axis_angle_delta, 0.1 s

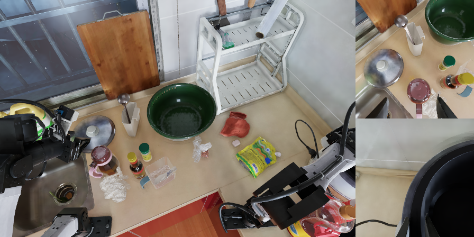R 208 -645 212, 49 -60 -63, -85 -49 -19, 17. L 216 251 302, 65 -33 -69, -47 -88 -3, 55. Camera -112 -47 875, 55 -2 -83, -5 -100 -1

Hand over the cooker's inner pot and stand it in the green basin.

right position: 0.1 0.0 1.2; rotation: -0.52 -0.84 -0.13 1.4; gripper: 0.0
left position: -0.3 -0.2 -0.7; rotation: -0.21 0.98 0.00 2.6; gripper: 5.5
